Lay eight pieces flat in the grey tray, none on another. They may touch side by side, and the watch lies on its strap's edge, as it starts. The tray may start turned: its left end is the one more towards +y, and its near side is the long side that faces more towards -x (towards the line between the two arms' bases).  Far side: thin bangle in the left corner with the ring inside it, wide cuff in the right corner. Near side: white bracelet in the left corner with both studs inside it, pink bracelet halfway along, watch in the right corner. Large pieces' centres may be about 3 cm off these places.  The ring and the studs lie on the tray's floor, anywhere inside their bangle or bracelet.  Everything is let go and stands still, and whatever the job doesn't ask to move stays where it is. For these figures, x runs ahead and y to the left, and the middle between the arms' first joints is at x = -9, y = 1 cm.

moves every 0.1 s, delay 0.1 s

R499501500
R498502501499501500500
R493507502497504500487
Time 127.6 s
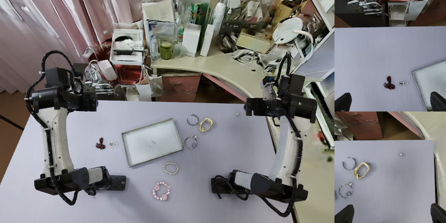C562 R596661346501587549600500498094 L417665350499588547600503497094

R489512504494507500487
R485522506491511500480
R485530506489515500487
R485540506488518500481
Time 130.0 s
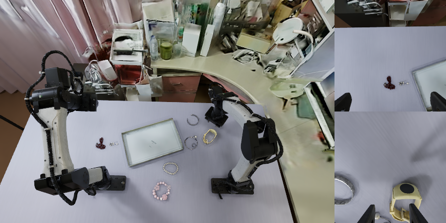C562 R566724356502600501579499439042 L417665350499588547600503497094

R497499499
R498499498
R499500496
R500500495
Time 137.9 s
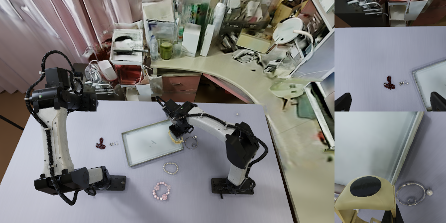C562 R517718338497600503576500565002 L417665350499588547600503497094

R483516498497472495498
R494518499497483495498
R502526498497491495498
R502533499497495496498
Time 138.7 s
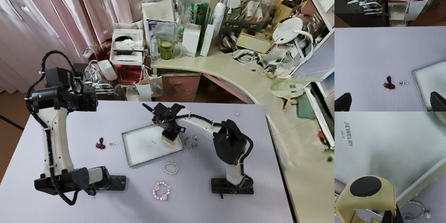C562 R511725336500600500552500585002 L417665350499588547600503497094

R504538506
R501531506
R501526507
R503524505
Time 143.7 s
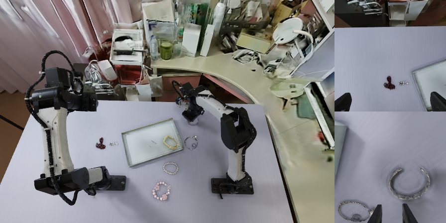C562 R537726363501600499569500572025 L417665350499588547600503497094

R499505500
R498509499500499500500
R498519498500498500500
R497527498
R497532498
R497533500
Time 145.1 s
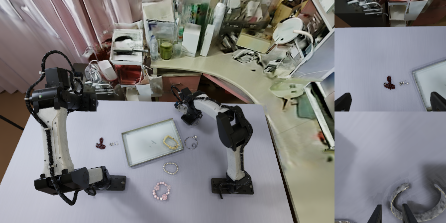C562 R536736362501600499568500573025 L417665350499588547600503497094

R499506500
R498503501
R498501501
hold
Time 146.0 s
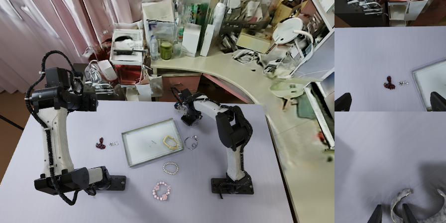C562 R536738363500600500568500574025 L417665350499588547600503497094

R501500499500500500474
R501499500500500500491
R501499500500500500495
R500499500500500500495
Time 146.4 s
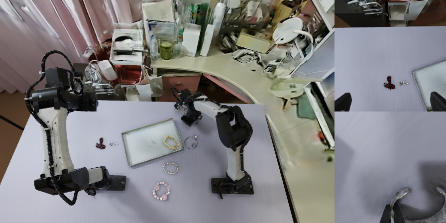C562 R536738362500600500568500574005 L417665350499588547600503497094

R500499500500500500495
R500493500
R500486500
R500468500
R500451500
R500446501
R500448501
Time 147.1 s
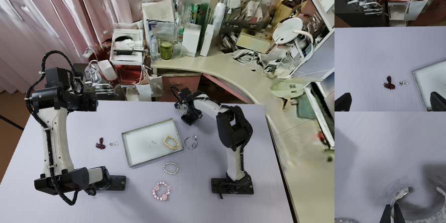C562 R536734363501600499568500574005 L417665350499588547600503497094

R502460497
R503471496
R502478497
R501479499
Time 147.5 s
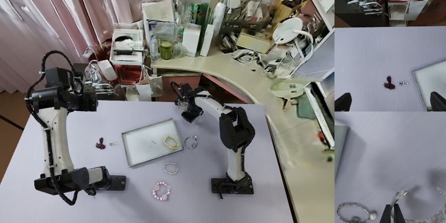C562 R536728363501600498568500574005 L417665350499588547600503497094

R500479501
R499480502
R499485502
R500493500
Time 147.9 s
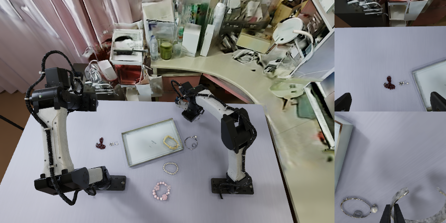C562 R536724363500600500568500574005 L417665350499588547600503497094

hold
R501504499
R500503500
R500503500
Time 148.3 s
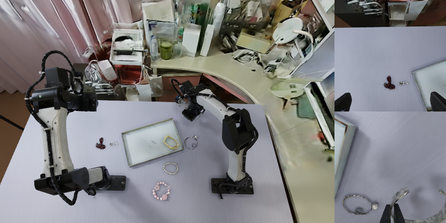C562 R536722363500600500568500574005 L417665350499588547600503498094

R500503500
R500503500
R500503500
R500503500
R500503500
R500503500
R496503498
R491503497
R470502488
R451502481
R430502474499500500495
R420505471499501499495
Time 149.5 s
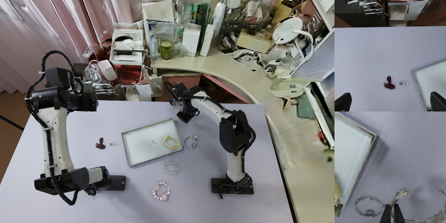C562 R526721358499600502565499576005 L417665350499588547600503498094

R428511471497503498495
R440515472497505497495
R466520482496506496495
R484524490497506496495
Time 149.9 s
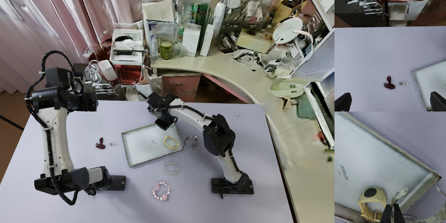C562 R500722349497600503562500579005 L417665350499588547600503498094

R499523497497505497495
R502521500497504497495
R502518500498503498495
R501518500498502498495
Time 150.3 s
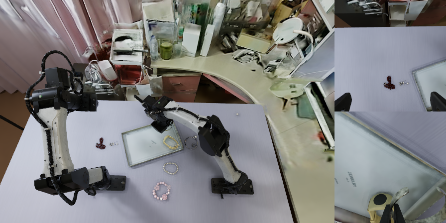C562 R498724347499600501564500577005 L417665350499588547600503498094

R501518500498502498495
R500517501
R500516501
R500516501
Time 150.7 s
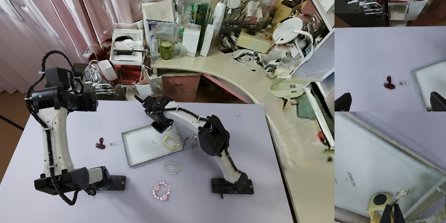C562 R498725347499600501565500576005 L417665350499588547600503498094

R500515501
R500509501
R500503501
hold
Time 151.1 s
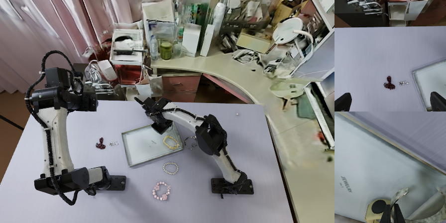C562 R498729347501600499566500575005 L417665350499588547600503498094

hold
hold
hold
R501505500
R502510500
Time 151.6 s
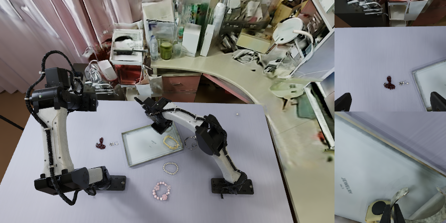C562 R498729347501600500566500575005 L417665350499588547600503498094

R502517500
R500521502
R498518503
R497514504
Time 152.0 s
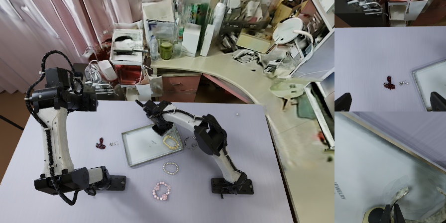C562 R499734346502600499566500575005 L417665350499588547600503498094

R498509504
R498505503
R499504502
R500503501
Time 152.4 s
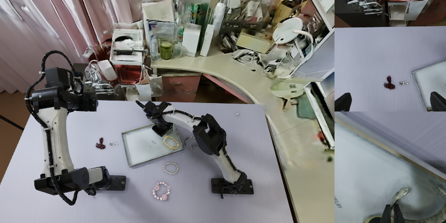C562 R498736347501600500566500575005 L417665350499588547600503498094

R501503501500500500515
R501503500500500499515
R501503500500500499512
R501502500
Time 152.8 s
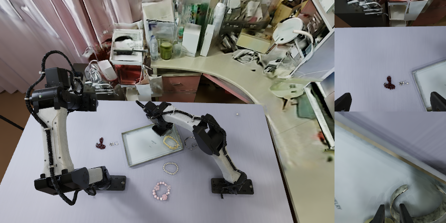C562 R498737347500600500566500575019 L417665350499588547600503498094

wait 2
R500495500
R500491500
R500474500
R500458500
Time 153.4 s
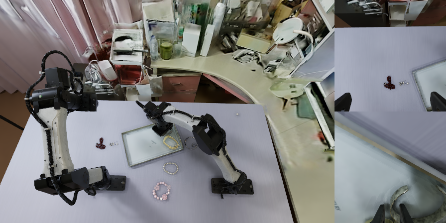C562 R498737347501600500566500575019 L417665350499588547600503498094

R503446493500499501500
R508442483
R521452456501497502500
R527456436504495505500
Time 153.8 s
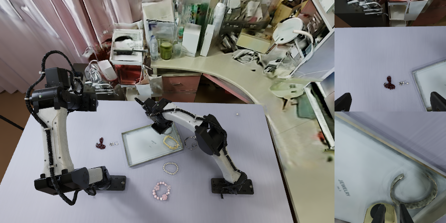C562 R499729346501600499566500575019 L417665350499588547600503498094

R531469417506493507506
R521480418509492512506
R514496429510494514505
R511506440509496514500
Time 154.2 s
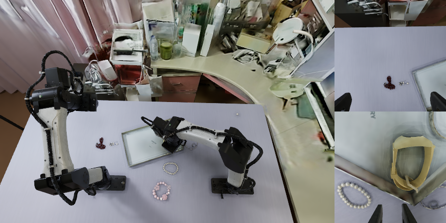C562 R513724318501600499559500581025 L417665350499588547600503498094

R501504464509499513500
R494499482508501512500
R487491499507502511500
R488488504506502509500
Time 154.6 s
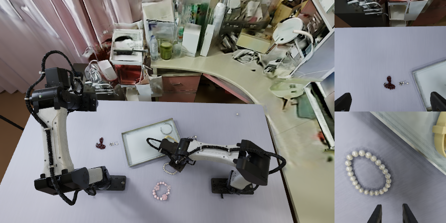C562 R519729303498600502556500583026 L417665350499588547600503498094

R490487504505501507500
R492487503505500506500
R494487503505499505500
R494487502505499505500
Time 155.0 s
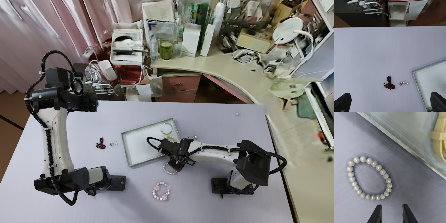C562 R517730304494600504558500582026 L417665350499588547600503498094

R495489502504499504500
R497493501502500503500
R499498501
hold
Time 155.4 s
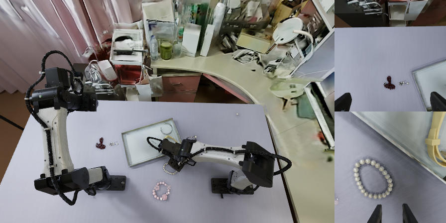C562 R516727304490599507557500582026 L417665350499588547600503498094

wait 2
R499505500
R499510500
R498519500500499500500
R497527499
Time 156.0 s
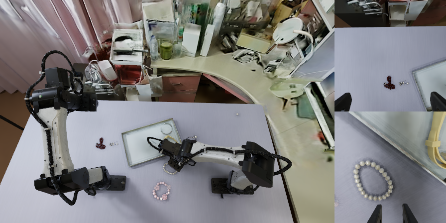C562 R515728304489599508557500582026 L417665350499588547600503498094

R497532500
R497535500
R498528500
R497520500
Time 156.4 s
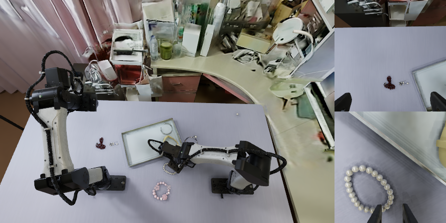C562 R515735304489599508557500582026 L417665350499588547600503498094

R497513500
R498511500
R501511499499499497500
R503511498499499496500
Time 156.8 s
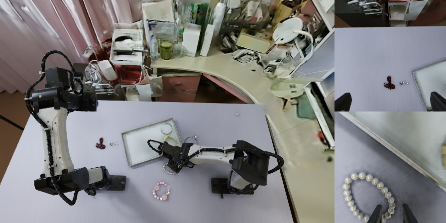C562 R514736304486599509557501582026 L417665350499588547600503498094

R504510498499499496500
R503510498499499496500
R503508498499499497500
R502505499
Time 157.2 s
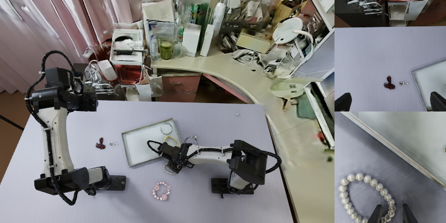C562 R514738304489599508557500582026 L417665350499588547600503498094

hold
hold
hold
hold
R501501500500500500474
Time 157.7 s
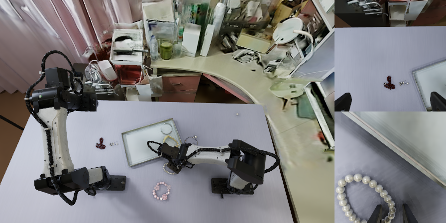C562 R515739304489599508557500582026 L417665350499588547600503498094

R500500500500500500474
R501500499499500499490
R501500499499500499491
R501500499499500499491
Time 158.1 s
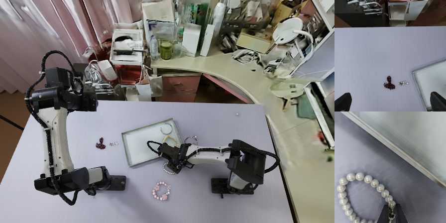C562 R514739304489599508557500582009 L417665350499588547600503498094

R501500499499500499491
R501493500
R500485500
R499465500
R499445500
R497442501
R500447500
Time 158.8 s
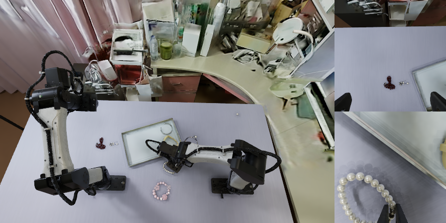C562 R514732304491599507557499582009 L417665350499588547600503498094

R506467497
R508480497
R506484498
R502484499
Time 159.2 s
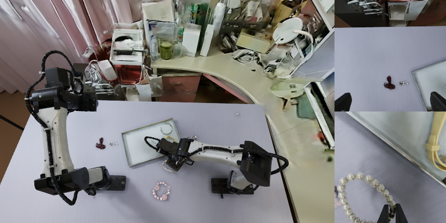C562 R514726304492599507557499582009 L417665350499588547600503498094

R499484500501500503491
R498484500501500504491
R497485501501500504491
R497489501501500503491
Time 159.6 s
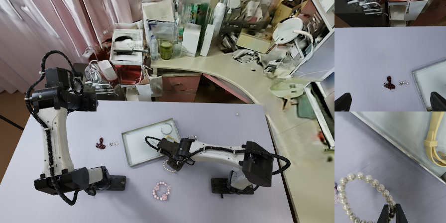C562 R515725304492599507557499582009 L417665350499588547600503498094

R498495500
hold
hold
hold
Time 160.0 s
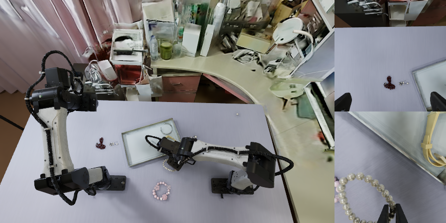C562 R514721304489599508557500582009 L417665350499588547600503498094

hold
R495500502
R491499503
R470498511500499500491
R451501517
R432507526499497498491
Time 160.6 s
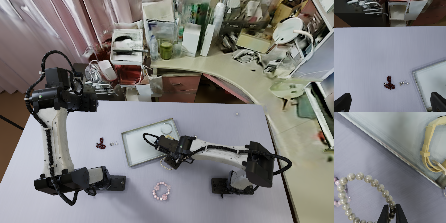C562 R508719306487599509557500582009 L417665350499588547600503498094

R424511530499497497491
R425511533498496496491
R429512534498497496491
R451518524497497495491
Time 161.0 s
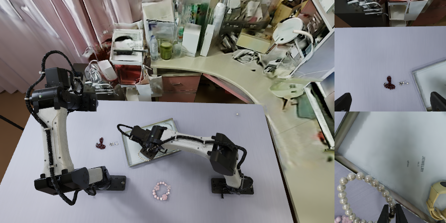C562 R480718317484598510554500584009 L417665350499588547600503498094

R473526516497498493491
R497539506496499491491
R504549502496500492491
R507554497496500494491
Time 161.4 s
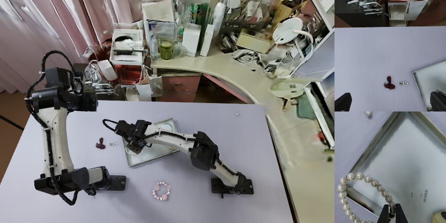C562 R467719322483598510552500586009 L417665350499588547600503498094

R506559493497500495491
R501551495498500497491
R495540498
R493530500
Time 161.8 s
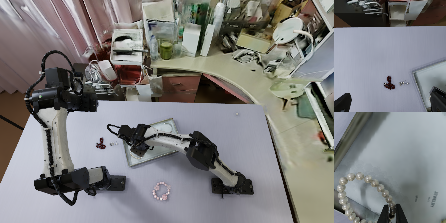C562 R471730321490599508552499586009 L417665350499588547600503498094

R495526499
R498526498
R499526498
R500526497
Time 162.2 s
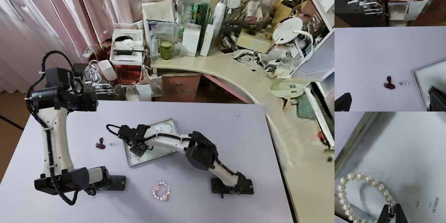C562 R470731321488599508552499586009 L417665350499588547600503498094

R500526497
R501523497498501498491
R500515498
R498504499
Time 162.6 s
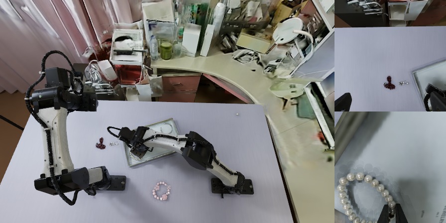C562 R470737321491599507551498586009 L417665350499588547600503498094

R498498500
R499497500
R500498500
R500498499
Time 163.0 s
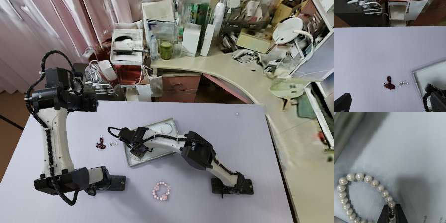C562 R470738321490599508552499585009 L417665350499588547600503498094

R500498499
R500498499
R500498499
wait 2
R500498500
hold
R500498500500500500515
R500498500500500500515
R500498500500500500512
R500498501
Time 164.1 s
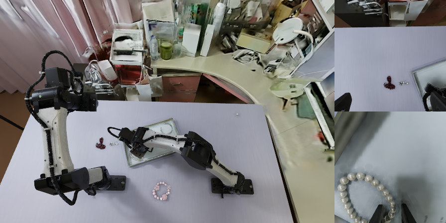C562 R470738321490599507552499585023 L417665350499588547600503498094

R499498501
R499498501
R499493501
R499489501
R499473501
R500458500
R506451491500499499500
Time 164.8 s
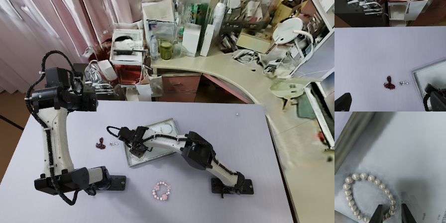C562 R469734321489599508552499585023 L417665350499588547600503498094

R513450482499498498500
R527463457498494495500
R533469439498492495500
R541479422497490494505
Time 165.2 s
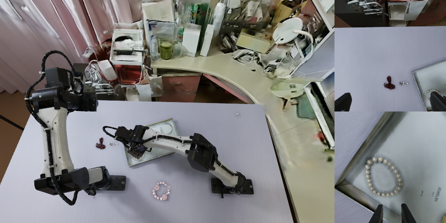C562 R470724315489599507549499587023 L417665350499588547600503498094

R544487416497489493505
R544497417497490493505
R543503420497491494500
R538510428498492496500
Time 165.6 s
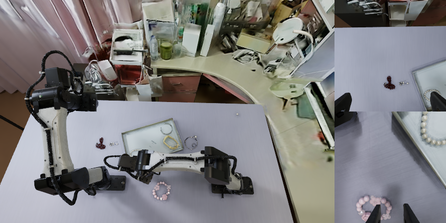C562 R483722286497600503535499594029 L417665350499588547600503498094

R531514436498494498500
R518511457499497500500
R509507476
R501501492499502503500
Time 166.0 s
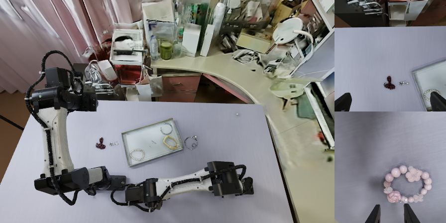C562 R493727264504600501524498597029 L417665350499588547600503498094

R500499501500503503500
R500496502500502503500
R501496503
R502496504
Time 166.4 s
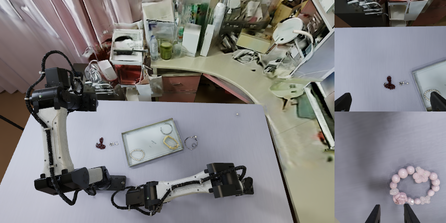C562 R493728263503600501525499597029 L417665350499588547600503498094

R502496504
R501496503
R500496502
R500498502
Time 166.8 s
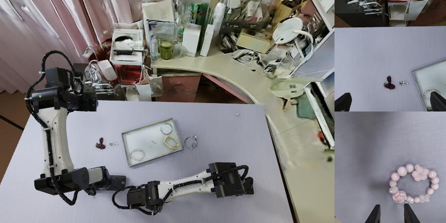C562 R494727263501600501526499597029 L417665350499588547600503498094

hold
hold
hold
R500506501
R500510501
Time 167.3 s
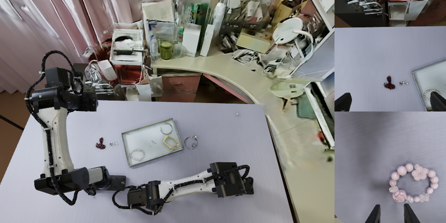C562 R494727263501600500526499597029 L417665350499588547600503498094

R499519501
R498525501
R497529501
R497532501
